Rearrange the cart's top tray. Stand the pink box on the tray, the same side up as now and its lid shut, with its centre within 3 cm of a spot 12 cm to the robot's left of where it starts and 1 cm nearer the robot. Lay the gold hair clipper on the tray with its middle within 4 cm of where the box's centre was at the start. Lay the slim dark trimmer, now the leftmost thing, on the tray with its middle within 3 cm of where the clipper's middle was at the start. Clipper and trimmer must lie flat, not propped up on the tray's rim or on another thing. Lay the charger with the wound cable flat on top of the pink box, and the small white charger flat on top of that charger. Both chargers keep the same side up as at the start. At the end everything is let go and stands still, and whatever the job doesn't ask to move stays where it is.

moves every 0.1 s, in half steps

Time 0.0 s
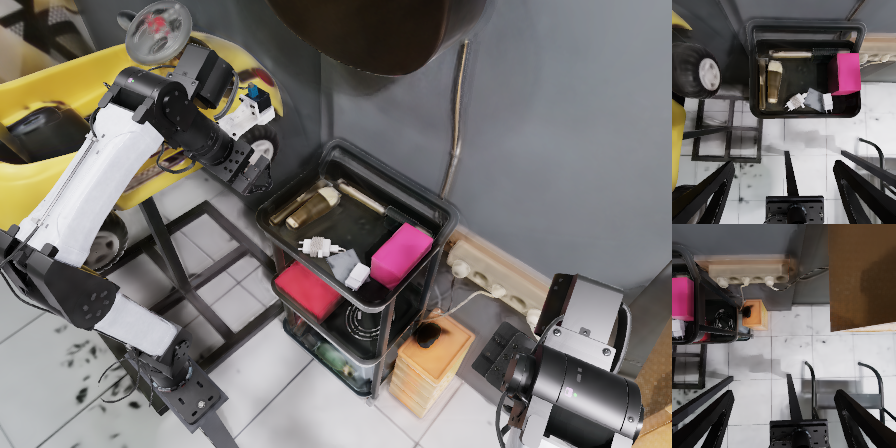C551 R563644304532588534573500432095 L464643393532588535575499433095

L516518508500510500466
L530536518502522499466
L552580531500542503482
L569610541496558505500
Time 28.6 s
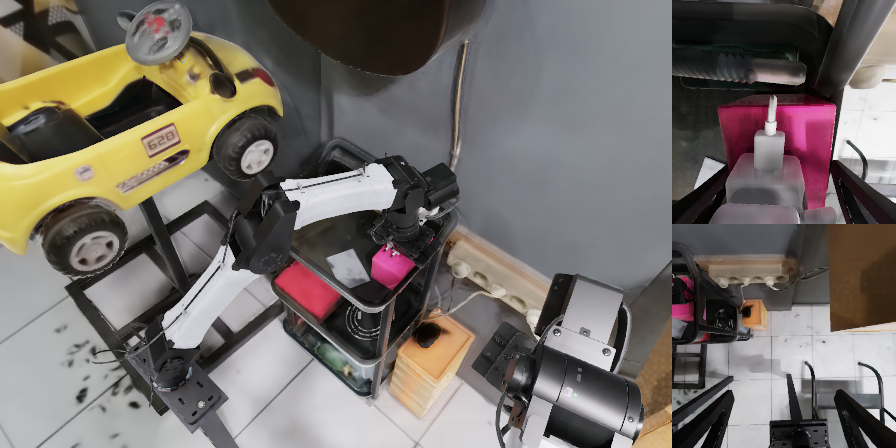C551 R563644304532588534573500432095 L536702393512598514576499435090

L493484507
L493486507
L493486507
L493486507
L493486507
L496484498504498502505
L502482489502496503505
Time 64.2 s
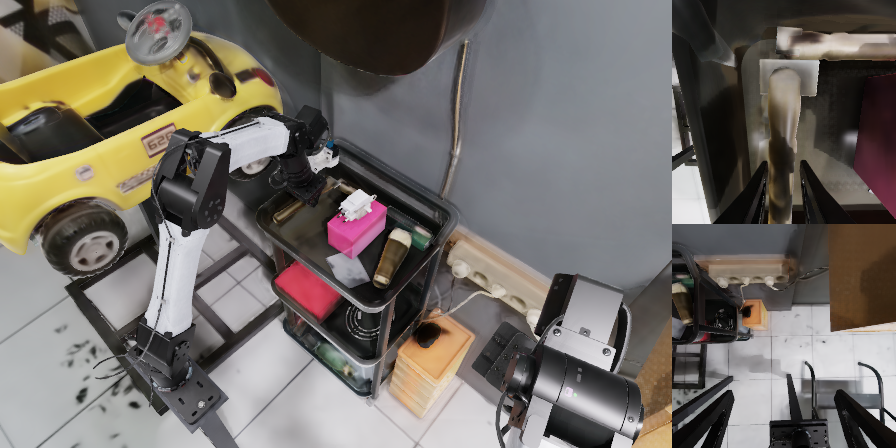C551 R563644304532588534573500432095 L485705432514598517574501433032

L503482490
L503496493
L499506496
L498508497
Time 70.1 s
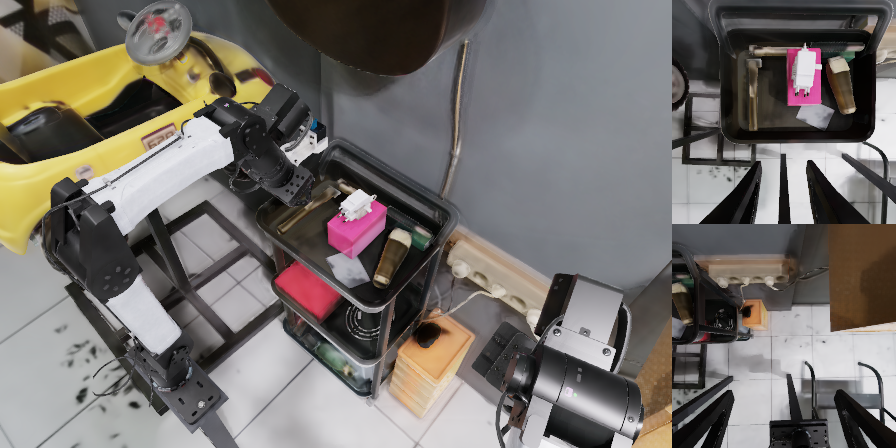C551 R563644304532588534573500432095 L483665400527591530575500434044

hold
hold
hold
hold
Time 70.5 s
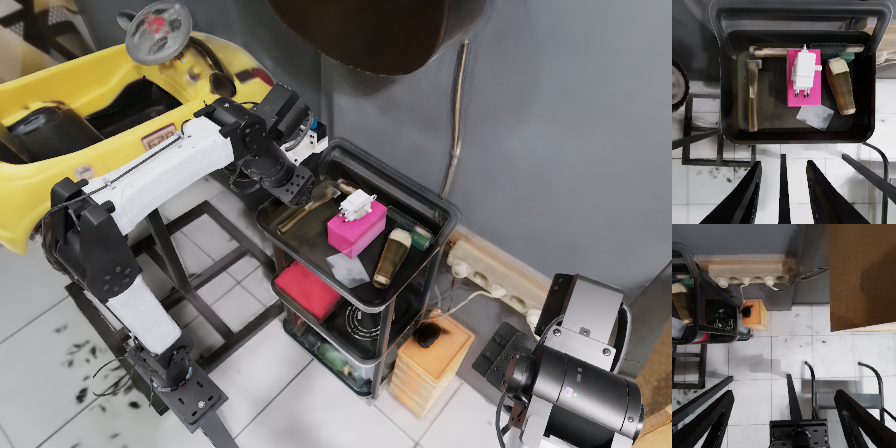C551 R563644304532588534573500432095 L483665400527591531575500434044

hold
hold
hold
hold
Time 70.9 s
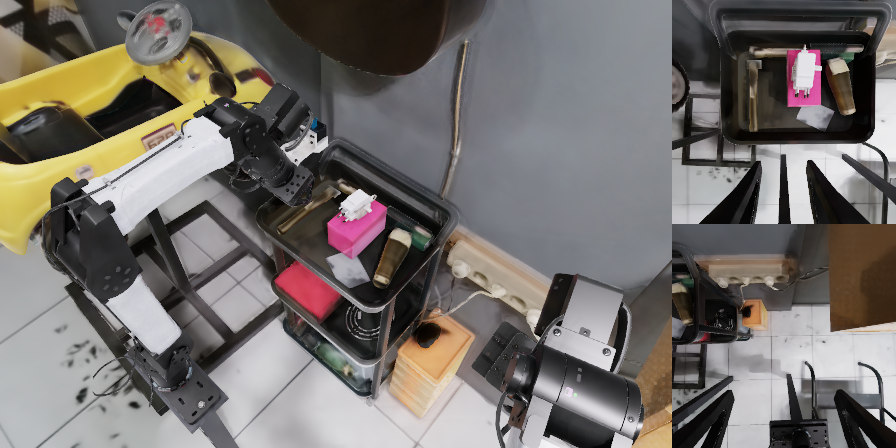C551 R563644304532588534573500432095 L483665400527591531575500434044

done
